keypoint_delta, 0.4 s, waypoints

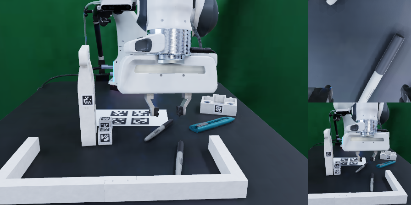R 29 191 557, -1 98 -17, 97 5 23, 42. Camera 279, 0 30 95, 100 -1 0

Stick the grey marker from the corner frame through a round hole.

R531507508486493485497487439
